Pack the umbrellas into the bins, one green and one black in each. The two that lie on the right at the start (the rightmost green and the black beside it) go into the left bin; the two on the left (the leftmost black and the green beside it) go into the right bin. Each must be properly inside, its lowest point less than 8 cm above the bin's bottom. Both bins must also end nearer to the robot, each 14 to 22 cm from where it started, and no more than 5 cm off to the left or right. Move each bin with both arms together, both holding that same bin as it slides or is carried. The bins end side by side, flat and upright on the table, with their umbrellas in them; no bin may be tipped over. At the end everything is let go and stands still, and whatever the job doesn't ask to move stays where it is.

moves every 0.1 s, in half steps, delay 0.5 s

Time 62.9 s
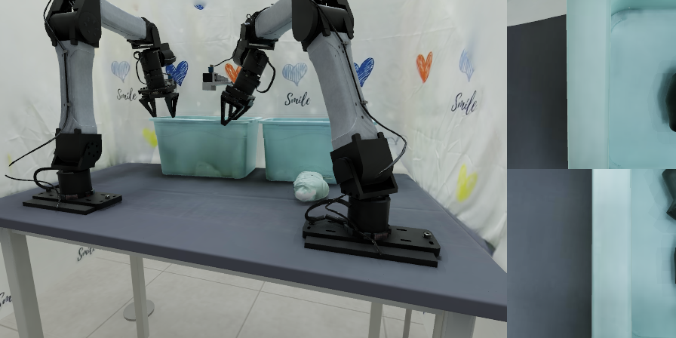C512 R485511459455589510521499598067 L430508499510597524597495477066

R499500503503500501460 L499506511497500499460
R501500502503500501460 L499506511497500499460
R500500500503500501460 L499506509497500499460
R500500500503500501472 L499506509497500499473
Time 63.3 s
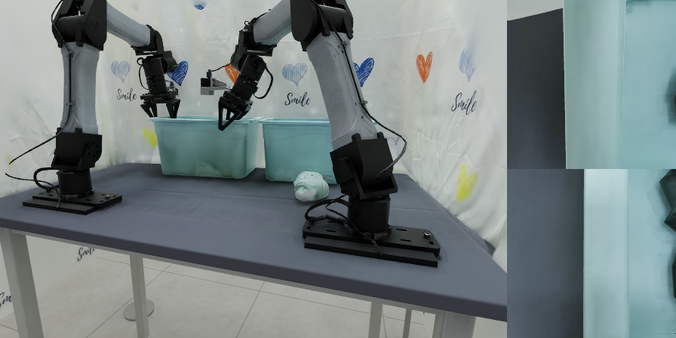C512 R484514461454588512521497598067 L430512500509598519597496477066

R501500497500500500483 L498506507498500501482
R503500495498500501487 L496506508499500503486
R502502493497500499487 L496506508499500503486
R502502493497500499487 L496508506501498502486
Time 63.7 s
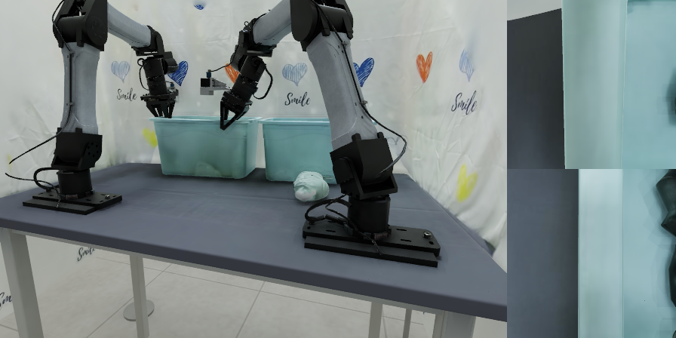C512 R483514461454588513521496598023 L430512500509598519597495477022

R501486489 L494498502
R500470485 L493488498
R495470470 L488488481
R487470454 L482488464
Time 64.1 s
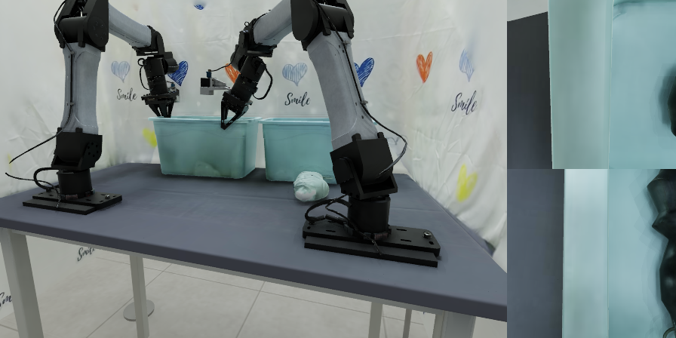C512 R483514462453587515522495598014 L431512500510598518597494476014

R481474433 L475488441
R476474413 L469488422
R473476408 L463488417
R470478413 L462488420505498503490
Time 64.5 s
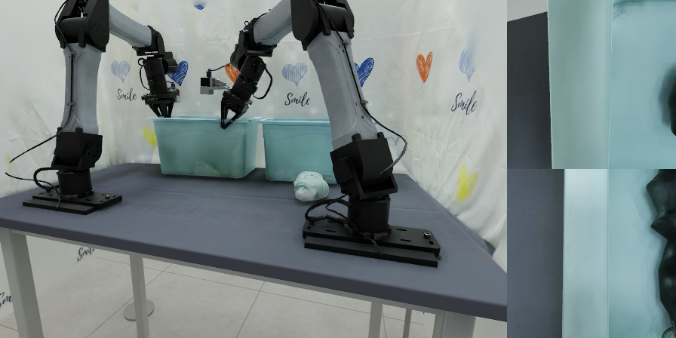C512 R483513462454587515522495597014 L431512500511598517597493476014

R471480417 L462490426506498504490
R472482419 L462490428508496504490
R474484420 L465490429508496504490
R474484420 L463490430509496503490
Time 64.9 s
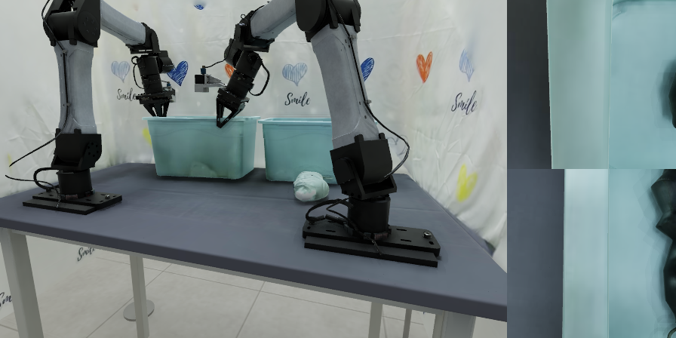C512 R481512453455588515522495597014 L429512491512598515597492476014

R482484445 L471488455509498503490
R484484450 L473490462509498503490
R488484457 L478490471511498503490
R490486457 L478490469511498503490
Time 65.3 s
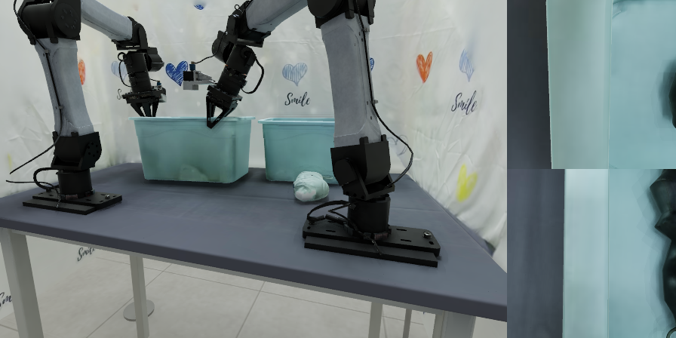C512 R476511439455588514522496597014 L424512478512598514597492476014

R492484463 L479490473511496503490
R495488470 L482494483511496503490
R497492478 L484498490511498503490
R498494480 L485500492511498503490
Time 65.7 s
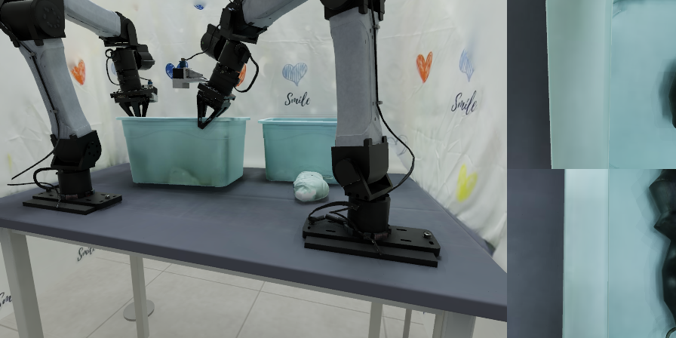C512 R473511430455588513522496597014 L421511468511599513597492476014

R498494480 L485500492511498503490
R497494478 L486502490509498503490
R496496476 L486504490509498503490
R496496476 L486506490508498504490
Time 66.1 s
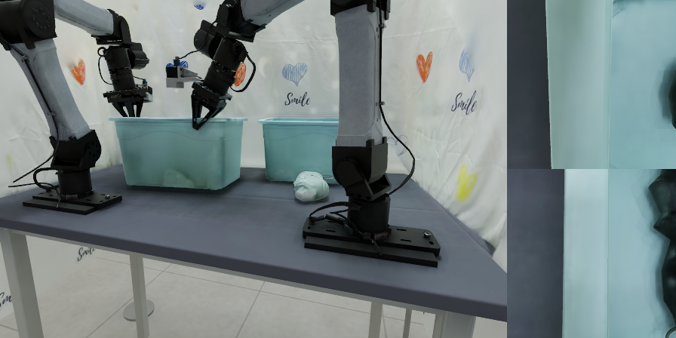C512 R471511424455588513522496598014 L419511463511599513597492476014

R498494480 L487506492508498504490
R501492483 L488504495506496504490
R501490485 L489504499506496504490
R500490487 L489504499506498504490
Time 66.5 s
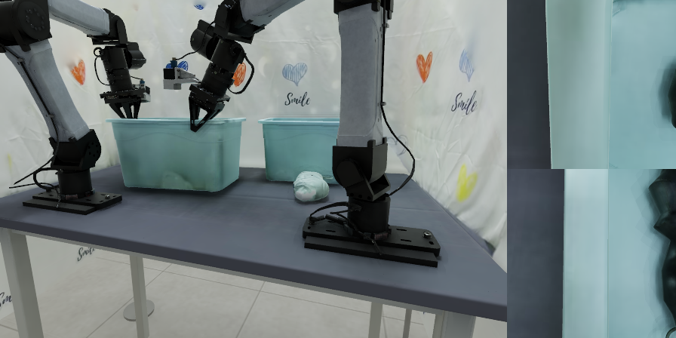C512 R470512422455588515522494597014 L418512461512598515597492476014

R502490487 L489502499506498504490
R502490487 L489502499506498504490
R500490487 L490502501504498505490
R501490489 L490502503504498505490
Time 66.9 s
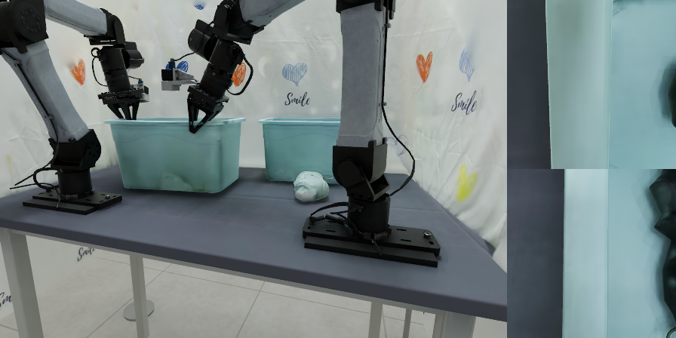C512 R470513421455588516522493597014 L418512459512598516597492476014

R501490489495498504490 L490502503504498505490
R501490489 L490502503504498505490
R499490490495498504537 L490502503504498505536
R499490490495498504537 L490502503504498505536
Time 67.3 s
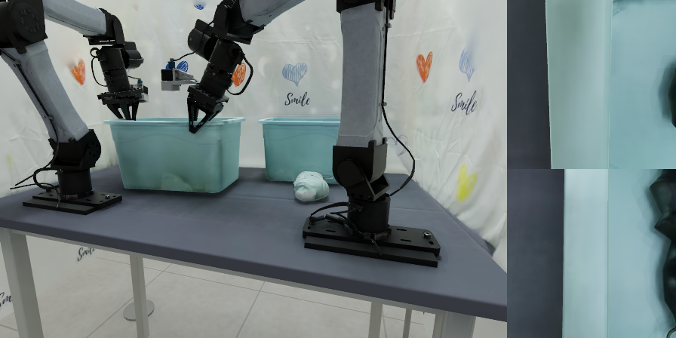C512 R470513421455588516522493597014 L417512459512598516597492476014

R499490496499500504528 L490500503504498505528
R492500513 L503496497
R492490520 L508476493
R492472520 L510460493
R492436520 L509422495
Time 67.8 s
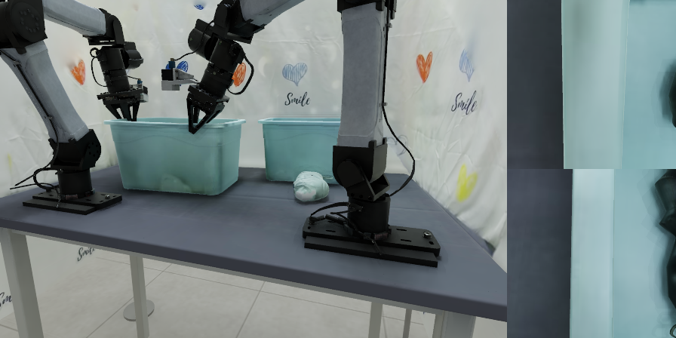C512 R471512419455588514521495598036 L416513460511598517597493477035

R495410516 L509396495
R506406513502504493540 L505392509503504495500
R520416508499504490540 L503402516505506496500
R541458504494518487526 L499430530507508496500
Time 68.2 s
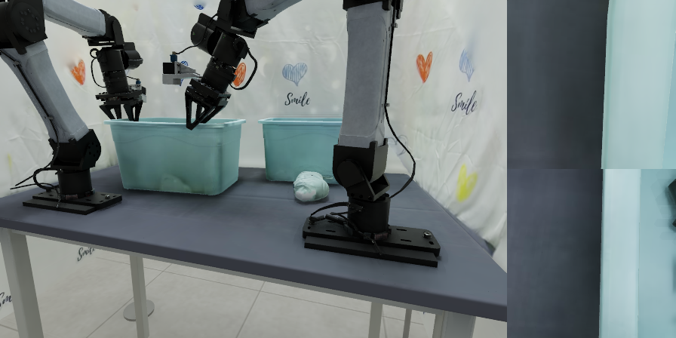C512 R471509417453587512520497598050 L415512460508598519597497478049

R556492505491534486506 L499446544508510498500
R572520508491546486500 L499460555510512497500
R582518514497554490500 L503460562515512495500
R590518517500558494500 L506462557517512495500
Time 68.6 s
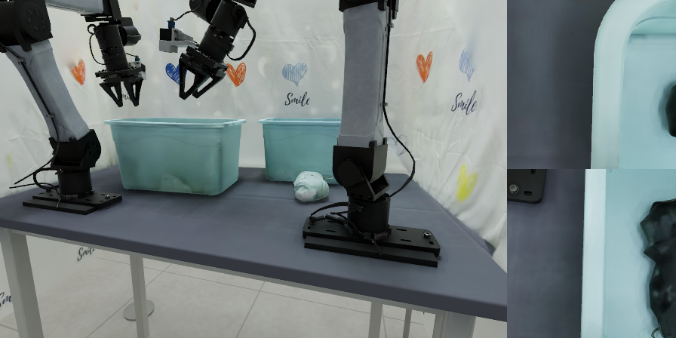C512 R469489419448584516520494598089 L415494465509596527597497478049

R589518522503560495500 L509462554519512494500
R582526526503558497500 L511468547517512493500
R577530530505556496500 L511474541515510493500
R569530531506556498500 L513482527510510493500
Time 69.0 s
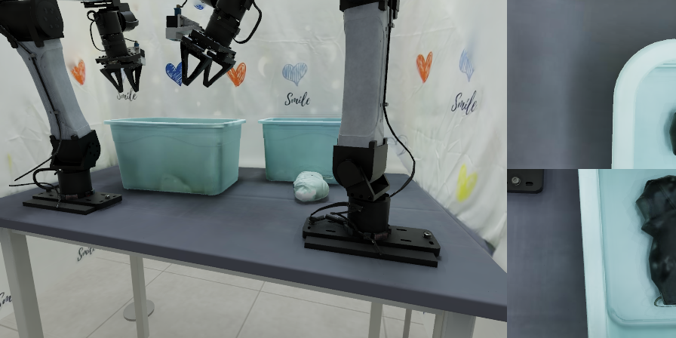C512 R475488417453587517531499595094 L413487472508594532597499477049

R561526533508558498500 L514486519506508494500
R563530532508558499500 L514488512504508494500
R567536533508560498500 L514488510504506494500
R574542533510562497500 L514490510504506494500
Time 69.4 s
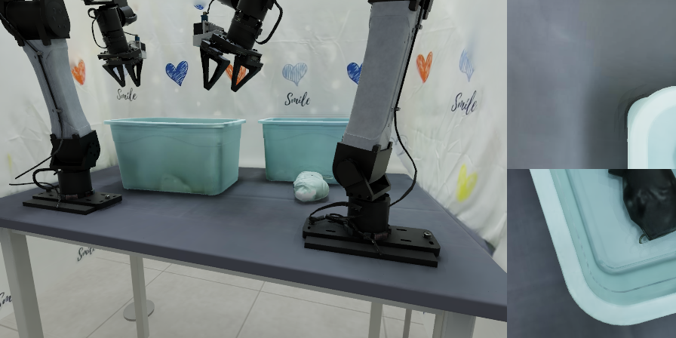C512 R488491415460588525554501584094 L412483479509592539597501474049

R574540533510560497500 L514490510504506494500
R576540533510560499500 L511490509503506495500
R578540534510560499500 L508494506
R577540532510560497500 L507498502
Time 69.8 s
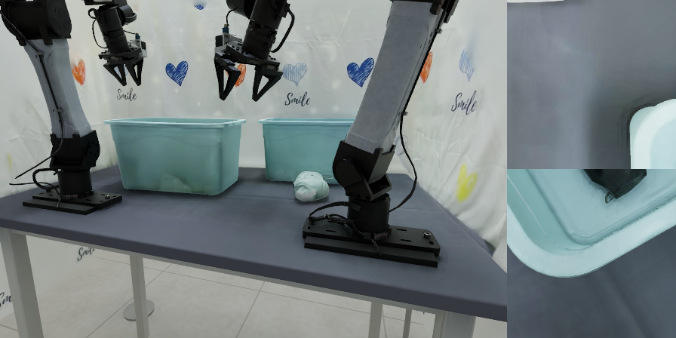C512 R500497415469590532575502566094 L412482481510591541596501473049

R577540530510560497500
R579540529509560495500
R581540529511560494500
R559524527511544494500
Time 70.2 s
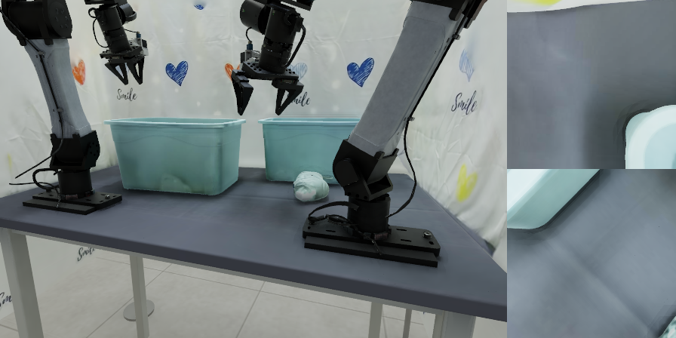C512 R509504415478590537589502546094 L413481482513590542596500471049

R555522527511540494500
R552520525511536494500
R557524522510538493500
R545516521510528493500
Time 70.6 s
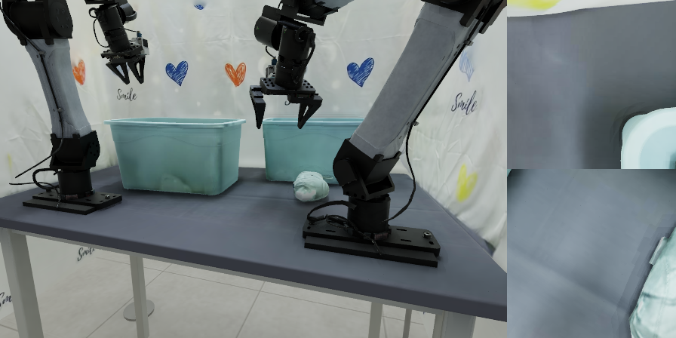C512 R520511415489591541598502521094 L414481482514590542596499470049

R538510521510524493500
R536510522510522493500
R538512519508522491500
R536512520508522491500
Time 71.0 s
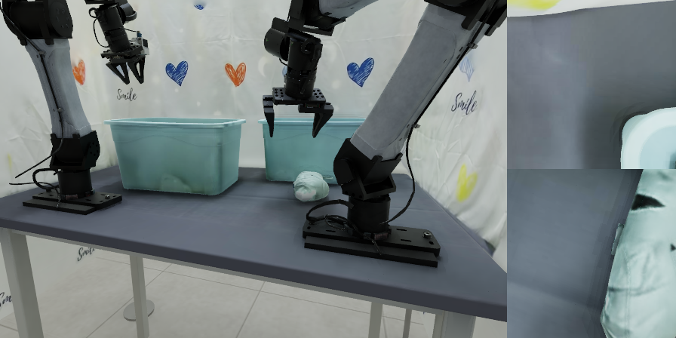C512 R527515416497591542600502502094 L414481482514590542596499470049

R533510519508520491500
R533510519508518491500
R535510518508518491500
R533508519508516491500
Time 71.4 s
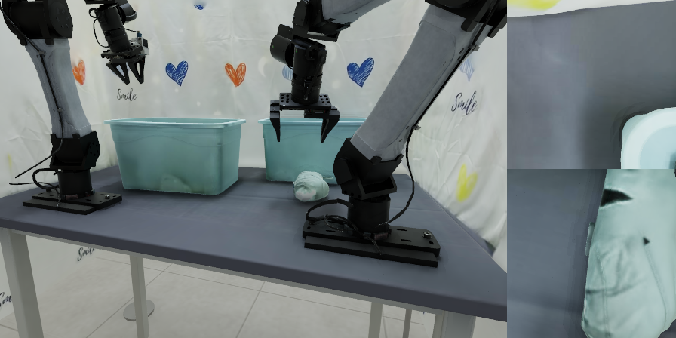C512 R531518416501591542600503493094 L414481482514590542596499470049

R528504516510514491500
R522502516509510489500
R520500517509508489500
R520500517507508489500
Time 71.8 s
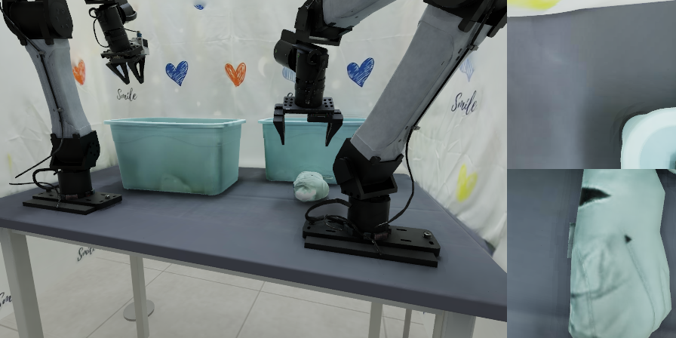C512 R533520416503591541599503486094 L414481482514590542596499470049

R518500517507506489500
R518500515507506489500
R515502514505506490500
R511502509504504492500
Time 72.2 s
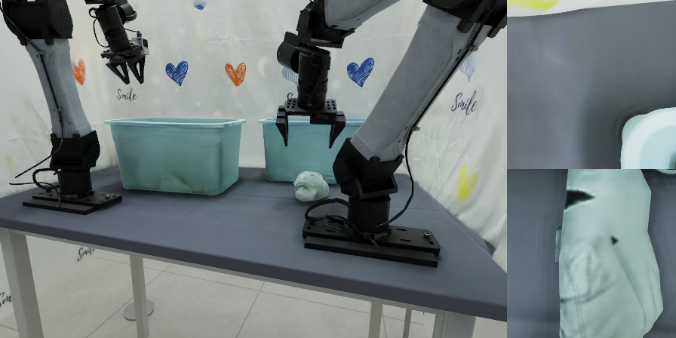C512 R535520416505591541598503482094 L414481482514590542596499470049

R508502506
R505502503
R502500499
hold
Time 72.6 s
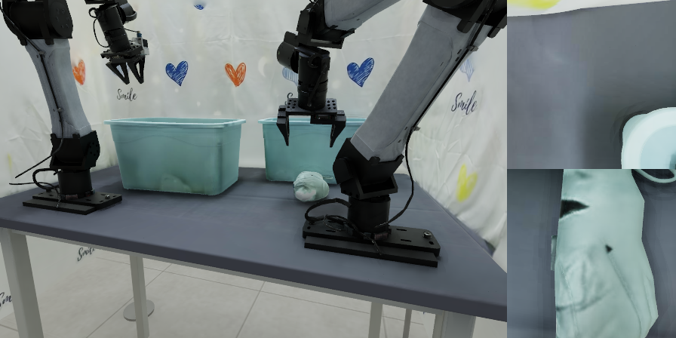C512 R536520417507590543598502480094 L414481482514590542596499470049

hold
hold
R499518504
R501536508
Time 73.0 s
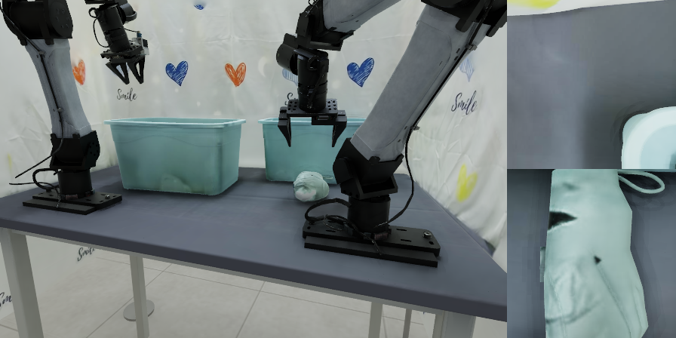C512 R537521418510589545598499479094 L414481482513590542596499471049

R501558516
R499568523
R495562529
R489554533504494505500
R488544533504494507500
R487540531504494507500
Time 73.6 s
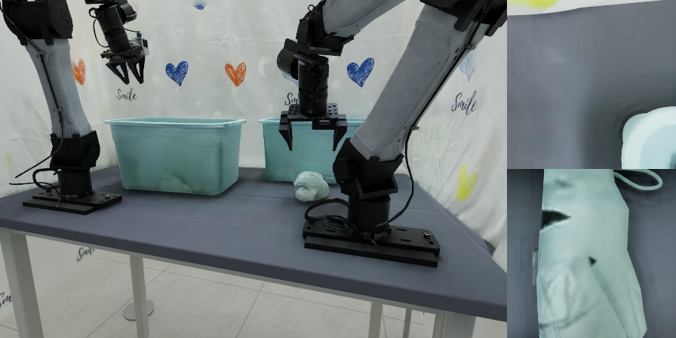C512 R538524418512589543597498478094 L414481482513590542596499471049

R486540528504494507500
R485542526506494506500
R486542523504494507500
R488540523504494507500
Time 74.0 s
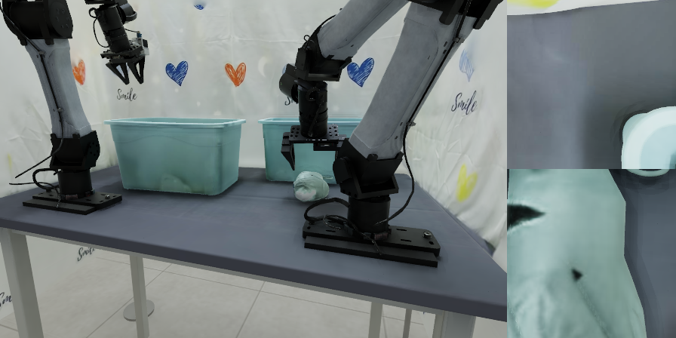C512 R540536420514590541597496476094 L414481482513590542596499471049

R488530523504494507500
R486524521506494506500
R487512517504494507500
R487506512504494505500
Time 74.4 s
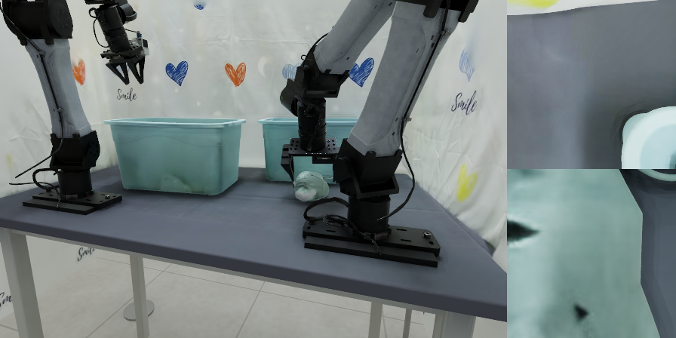C512 R540543423514590541597496476094 L414481482513590542596499471049

R488502508502494506500
R489502504501494504500
R490504501499496503460
R489504499497496503460
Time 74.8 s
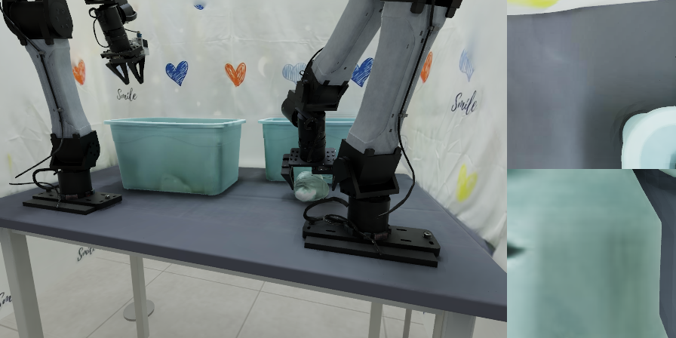C512 R540549425513590542597497477094 L414481482513590542596499471049

R491504499497496503460
R493502498499496503460
R494502500499496503460
R494502500499498503460
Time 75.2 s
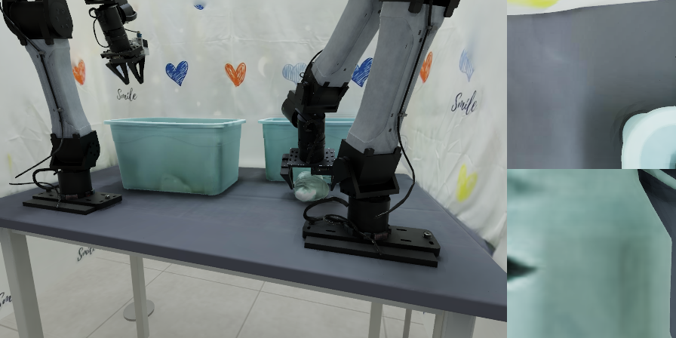C512 R540549426512589544597498477086 L414481482513590542596499471049

R494486496
R493470490
R493452485
R495438483
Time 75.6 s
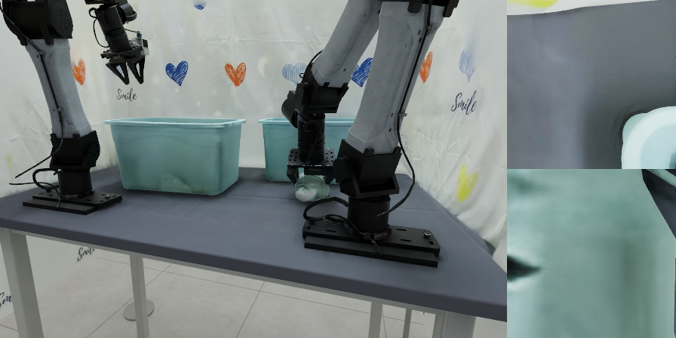C512 R540549426512589544597498477064 L414481482513590542596499471049

R497434490
R500434500508504499490
R501450504508506499490
R502462508508506499490
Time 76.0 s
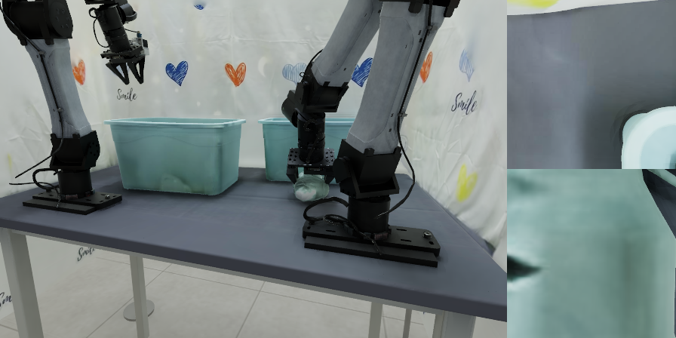C512 R539548425511590543598499479064 L414481482513590542596499471049

R504470511508506499490
R501468516511506501490
R500468521513506500490
R501466523515506500490
